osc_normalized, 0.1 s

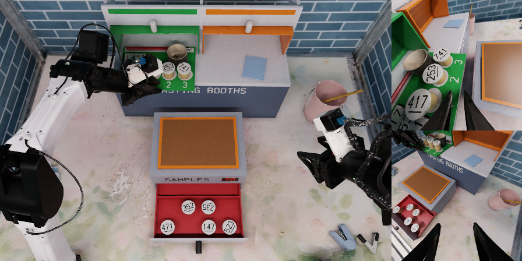R 266 -250 261, 63 44 -64, 57 -82 0, 58. L 465 110 206, 26 -77 -58, -97 -19 -17, 21. Camera 2 -4 867, 45 1 -89, 1 -100 -1

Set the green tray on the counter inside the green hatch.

[0.000, 0.000, 0.000, 0.000, 0.000, 0.000, -0.23, -0.003, 0.000, -0.013, 0.000, 0.009, 0.000, 0.57]
